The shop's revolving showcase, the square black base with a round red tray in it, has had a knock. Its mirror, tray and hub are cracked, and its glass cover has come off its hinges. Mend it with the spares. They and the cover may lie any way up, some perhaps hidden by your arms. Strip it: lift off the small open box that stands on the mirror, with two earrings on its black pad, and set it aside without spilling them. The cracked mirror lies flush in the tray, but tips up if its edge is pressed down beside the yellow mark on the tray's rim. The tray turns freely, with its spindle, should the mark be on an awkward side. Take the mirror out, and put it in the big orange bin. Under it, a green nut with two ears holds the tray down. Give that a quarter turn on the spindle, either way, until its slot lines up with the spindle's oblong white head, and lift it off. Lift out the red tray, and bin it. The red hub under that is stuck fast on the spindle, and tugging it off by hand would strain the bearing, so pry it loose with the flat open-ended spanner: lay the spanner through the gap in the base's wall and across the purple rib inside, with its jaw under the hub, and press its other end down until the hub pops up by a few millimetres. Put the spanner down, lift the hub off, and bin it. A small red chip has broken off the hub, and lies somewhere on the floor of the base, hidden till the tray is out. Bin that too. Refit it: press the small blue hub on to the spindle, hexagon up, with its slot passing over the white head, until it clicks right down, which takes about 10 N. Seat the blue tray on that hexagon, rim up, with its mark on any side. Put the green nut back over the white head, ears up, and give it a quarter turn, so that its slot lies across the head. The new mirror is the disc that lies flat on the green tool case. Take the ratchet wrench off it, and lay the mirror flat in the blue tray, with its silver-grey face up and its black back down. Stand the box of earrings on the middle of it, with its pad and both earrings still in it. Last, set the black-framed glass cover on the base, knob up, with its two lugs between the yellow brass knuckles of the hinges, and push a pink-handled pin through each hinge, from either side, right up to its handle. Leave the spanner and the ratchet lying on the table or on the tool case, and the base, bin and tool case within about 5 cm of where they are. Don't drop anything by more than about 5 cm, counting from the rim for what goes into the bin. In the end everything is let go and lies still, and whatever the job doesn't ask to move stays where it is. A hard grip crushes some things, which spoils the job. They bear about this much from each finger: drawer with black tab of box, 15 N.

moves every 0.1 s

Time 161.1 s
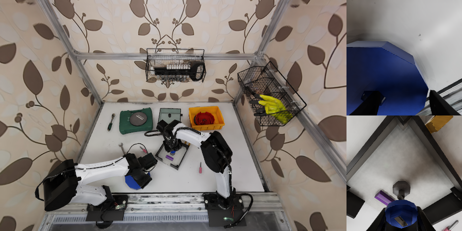C550 R498705354501600501595499531041 L454712314500600499572499431068

R498498502 L496504498
R499498501 L496504498
L497503498
L498502499
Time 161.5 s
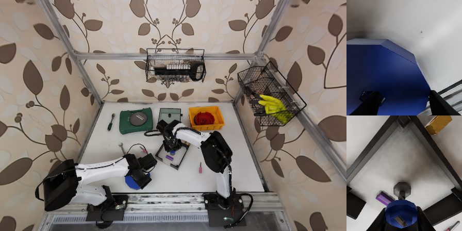C550 R497705355501600502595499530041 L454713313499600499572499431068

hold
hold
hold
hold
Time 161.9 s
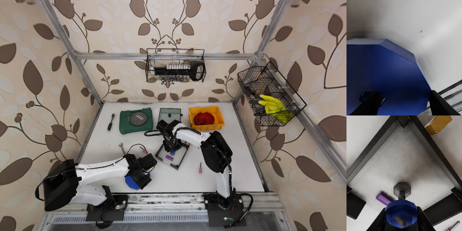C550 R497705355500600502595499530041 L454713313499600499571499430068

R500501500 L500500499500499500492
R500503500 L500500499500499500492
R500504500 L500500500500499500484
R499505501 L500500500500499500484
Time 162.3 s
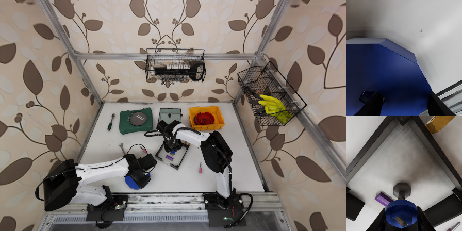C550 R497706354501600502595499530041 L453713313499600499571500430060

R499508501 L500500500500499500484
R499512501 L500500500500500500492
R500516501 L500500500500499500492
R500518501 L500500500500499500492
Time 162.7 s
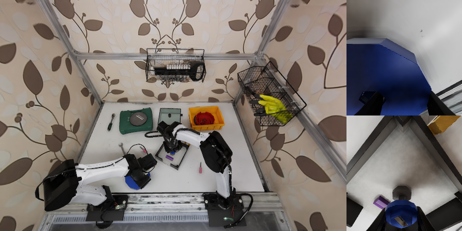C550 R497708355500600503595499530041 L453713313499600499571500430060

R500517500 L500495500
R500514500 L500491500
R499511500 L500490500
R500510500 L500487500
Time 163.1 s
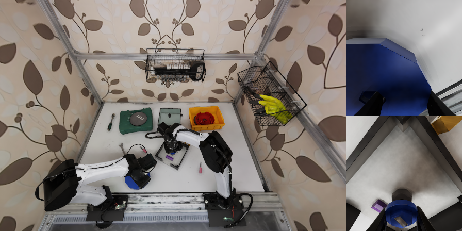C550 R497709355499600504595499530041 L453713313498600498572500430060

R500510499 L501484501
R501510499497500498490 L502482502
R501510499497500498490 L504480503
R501509499497500498490 L503481502
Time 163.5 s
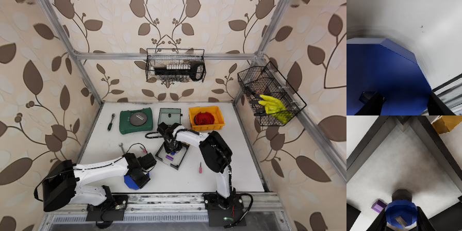C550 R497710355500600503595499530041 L453711312498600497572500430060

R500509499 L503485502
R500507499 L503488502
L503490502
L504490503
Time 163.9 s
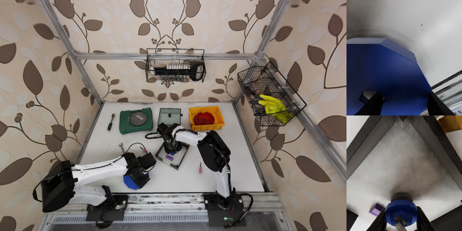C550 R497712355501600502595499530041 L452710312497600497572500431060

L504490503
L504491503
L502495501
L500498500
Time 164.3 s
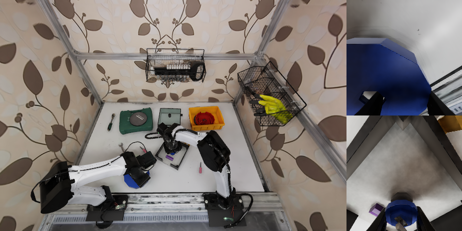C550 R497712355501600502595498530041 L453707313499600499572500431060

hold
hold
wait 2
R500500500
R500499500
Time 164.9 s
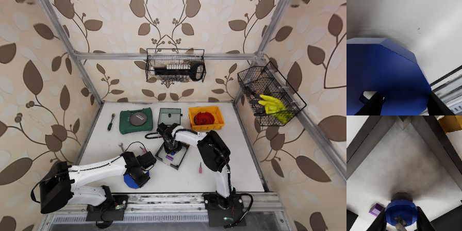C550 R497712355501600502595498530041 L453707313499600498572500431060

R501499500500500500514
R500499500500500500514
R500498500500500500511
R500493501
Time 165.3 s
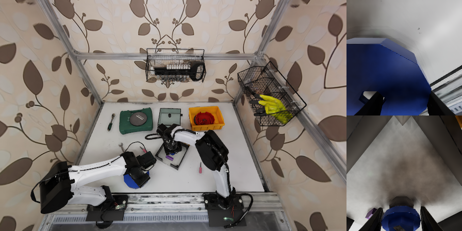C550 R497714354503600500595498530054 L453707313499600498572500431060

R499490502502500502500
R499490502502500502500
R499490502
R500490502
R500475501
R500462501
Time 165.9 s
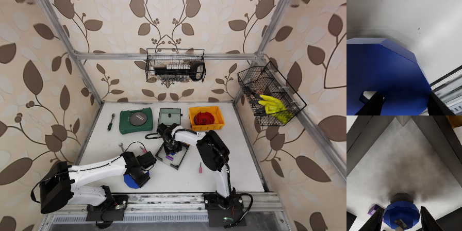C550 R497711354501600501595498530054 L453707313499600498572500431060

R500452501
R493458506502500508500
R489469507501500515500
R485479509501499520492
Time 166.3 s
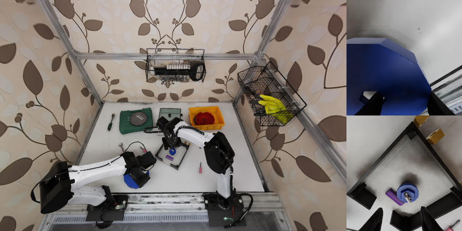C550 R494698356492600504595507530052 L453707313499600498572500431060

R481484514502499523492
R479487515503497524492 L501485500
R477487515504496524500 L500470500
R479488512505495521500 L500466500
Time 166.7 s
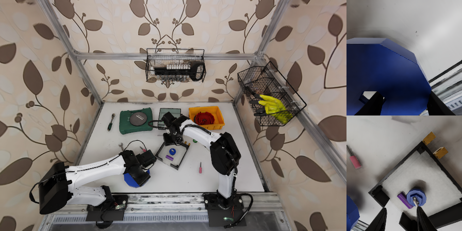C550 R491694360472596505592526530043 L455702314501600500572499431060

R479485513507495522495 L499474497500496494490
R479481515508494524500 L497487492498492490490
R479477516510493526494 L500493492497489486490
R480474518512493528500 L505497495497487483490
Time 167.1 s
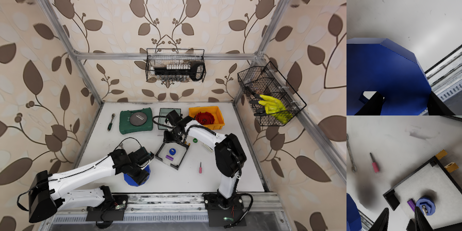C550 R488691362456589507586540533038 L456695314513599502575492434060

R481472516513492528494 L512498500498487481490
R482470514515490528495 L518496504498487478490
R484468513516489528494 L522492507499488476490
R486468510518489527500 L524490510499488475490
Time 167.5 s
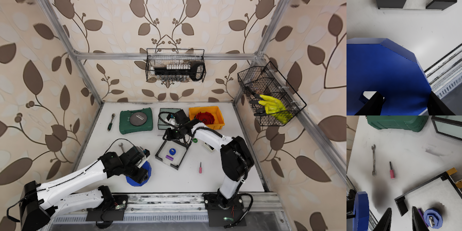C550 R485684365433574512570557542029 L459693315534594506581474447060

R489467508519488527494 L526488511499490474490
R491466505520488526495 L527486513499491473490
R494466502522487526500 L528483515499492472490
R496466499523487525500 L530480516500493471490
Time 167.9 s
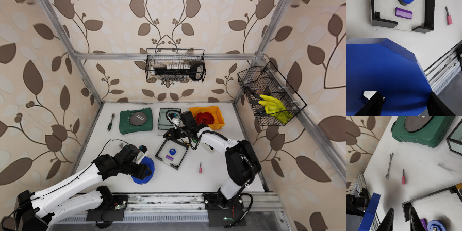C550 R486679365418556514553564555024 L465689318554584510578455457060

R499467495524486524500 L531477517501494470490
R501467493525486523500 L531474518502496470490
R504469489527485522500 L531471520502497469490
R507471486528485521500 L532469521503498468490
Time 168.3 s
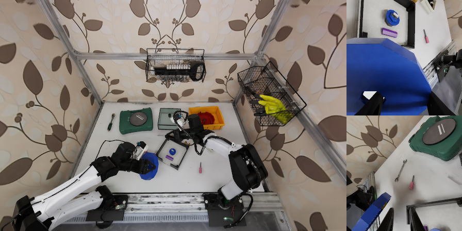C550 R488674363409539514537564568024 L470685323570570515570439463060

R509474481529485520500 L532467521504499467490
R511476478529485519500 L532465521505501467490
R513479474530485518500 L531464522506502466490
R514481472531485517500 L531463522508504466490
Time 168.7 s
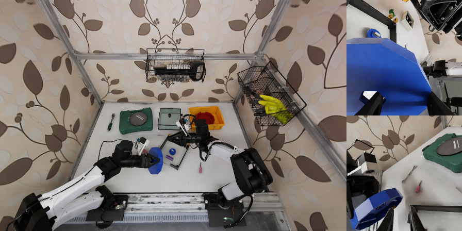C550 R493672356402519508517552583024 L478679330586547519550421466060

R516485468532485515500 L530462521510506466490
R517488465533485514500 L530460519512507465490
R517493463532485512500 L530461518514508466490
R516496465531486511500 L528463515516509468490
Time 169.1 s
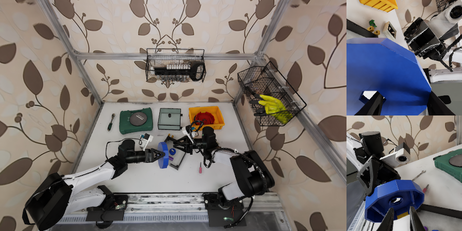C550 R499672346400507499502534594024 L487677337596524517529411464060

R513496470527488509500 L523463511516508472490
R510499475524490507500 L514463504516506478490
R508503480519492505500 L506465498515504484490
R507507484515494503500 L501471495513503488490
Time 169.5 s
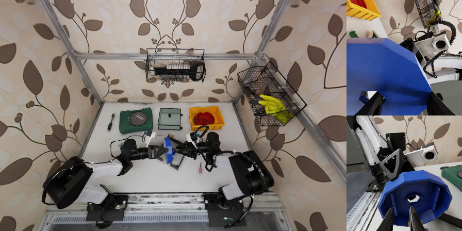C550 R502672339400501491491515598024 L492671340599508515513411457060

R506508487512495503500 L500481496509503492490
R505507489510496502500 L500487496507502494490
R505508490508497502500 L500491496506502496490
R505507491508497502500 L500494496505502497490
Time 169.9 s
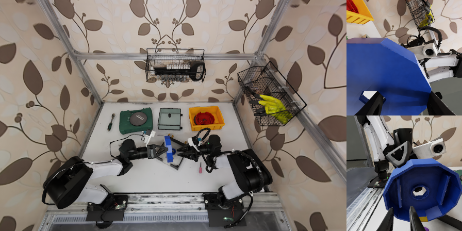C550 R504673336401500488488507599024 L492668339599502514509412453060

R505508491507498502500 L499497498503501498490
R504508492506498501500
R503505494505498501500
R502503497503499500500
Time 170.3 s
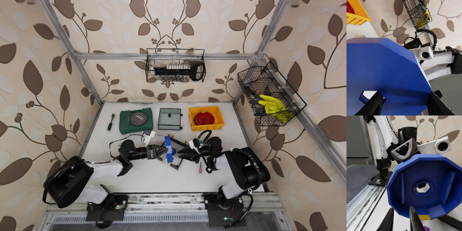C550 R505675334401499485485502599024 L492667339599501513507413451060

R502503498
R501503499
R501503499
R501503499
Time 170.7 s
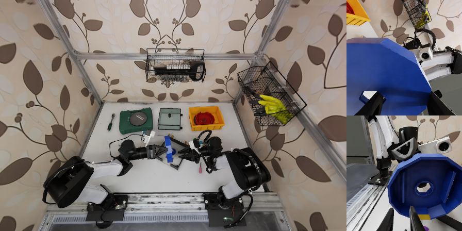C550 R505675334401499485485501599024 L492667339599500513507413451060

R501502499
R501502499
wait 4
R489500500
R480500500
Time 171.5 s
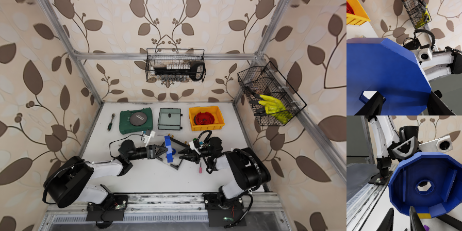C550 R504675333401500485485501599024 L492667339599500513507413451060

R475499501500501499500
R479498504
R482498507501504499500
R484496507502504500500
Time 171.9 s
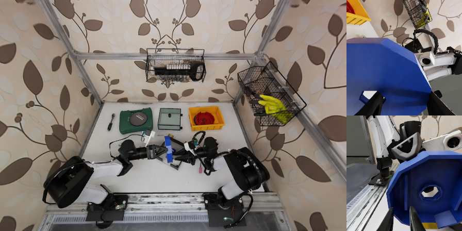C550 R499677332401501484484504599024 L492667339599501513507413451060

R484495505503502501500
R487493505503502501500
R488494506503502501500
R488495505502502501500
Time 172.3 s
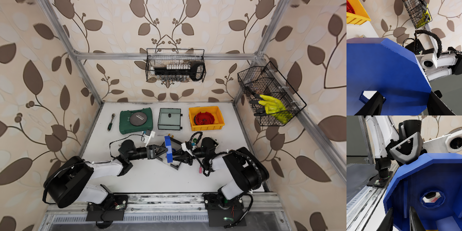C550 R496676332401501485485503599024 L492667339599501513507413451060

R488495504
R488496504
R489496505
R491495505
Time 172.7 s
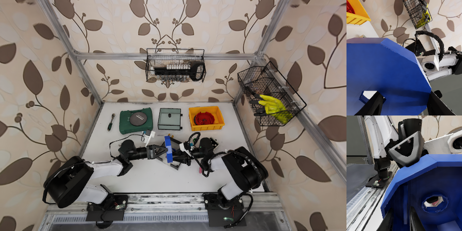C550 R494677332401502486486503599024 L492667339599501513507413451060

R493495505
R494495505
R495495504
R495495504
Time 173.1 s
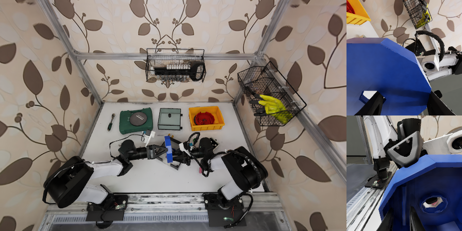C550 R493676332401502486486503599024 L492667339599501513507413451060

R495495504
R495496503
R497497502
R499498501
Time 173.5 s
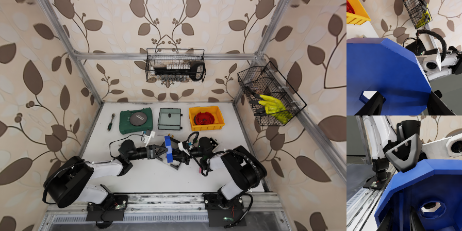C550 R492676333401501486486501599024 L492667339599501513507413451060

hold
hold
hold
hold
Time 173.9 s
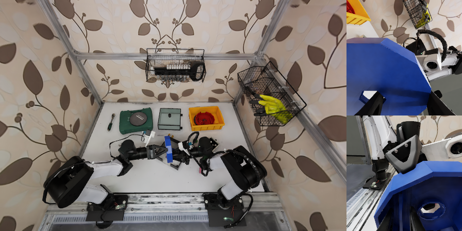C550 R492675333401501486486501599024 L492667339599501513507413451060

hold
R500500500500500500491
R500500500500500500491
R500500500500500500486
R500500500500500500488
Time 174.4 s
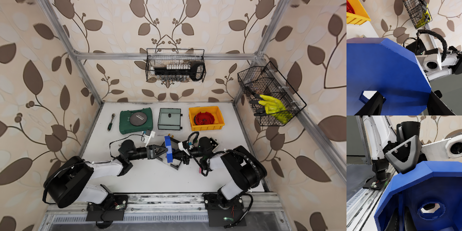C550 R492675333401501486486501599007 L492667339599501513507413451060

R500500500500500500491
hold
hold
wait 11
L500500500501500500514
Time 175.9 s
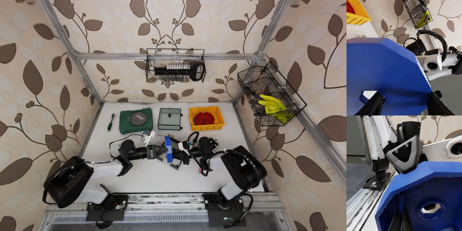C550 R492675333401501486486501599005 L492667339599501513507413451061

L500500500501500500512
L500500500500500500509
hold
hold
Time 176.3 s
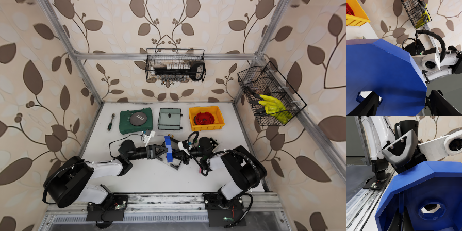C550 R492675333401501487487503599005 L492667339599500513507414450071

hold
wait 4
L494501499
L488501498
L480502496
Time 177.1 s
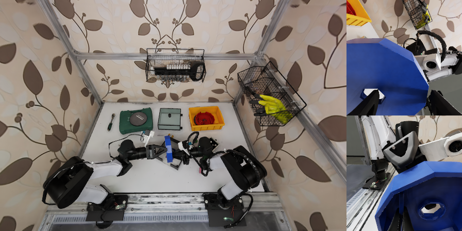C550 R492675333401501487487502599005 L490668339599501514507413451071

L473500493
R504499500 L467499491
R507498501 L462500488
R500491512499503497496 L472505486504501503495
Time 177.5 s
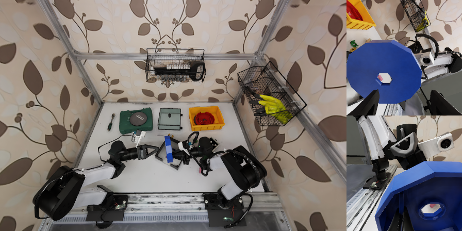C550 R492676333401501487487502599005 L479667340598500518509414450070

R491484522498506495496 L484510483507499505495
R485478529498509493496 L493514483510498507500
R481483536496512488496 L496519486513495510500
R478494535493514483496 L497522490515493512500
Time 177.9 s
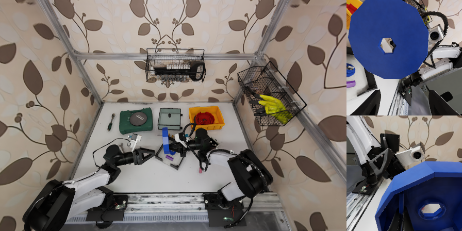C550 R487667343400506494494499600005 L475669334598503520514419442067

R483503528492512483496 L498519494513493511500
R486511525492512480496 L498522496514492513492
R488515523493512477496 L498525496516490515492
R488516521495510474496 L498527494518490517492
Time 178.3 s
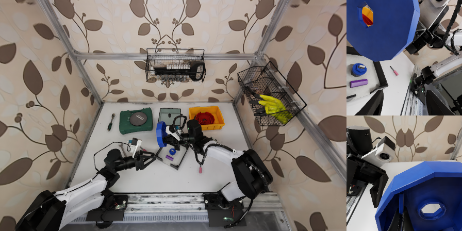C550 R481666352403523505505503600005 L476674332596510527526431433058

R490520519497509472496 L497528495519490519500
R496529513496507470496 L496529498519490520495
R501535507496506468496 L495530498519490522500
R506535501497503468496 L495530498520491522495
